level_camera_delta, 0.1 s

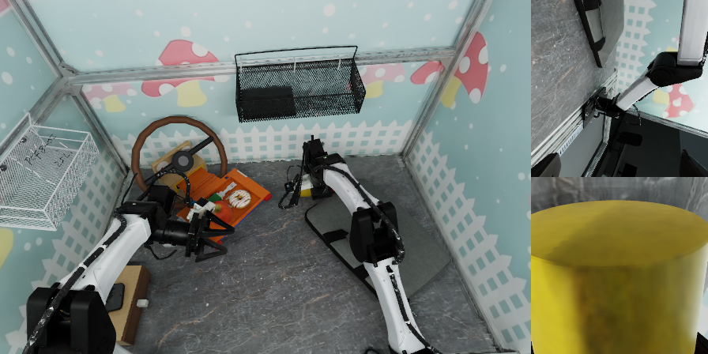R 158 821 645, 5 90 43, -23 -41 88, 83. L -120 631 325, 95 29 -5, 30 -95 13, 85. Camera 861, -3 77 64, 100 3 0

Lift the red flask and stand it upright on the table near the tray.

R500500500500500500499 L501498496497501498501
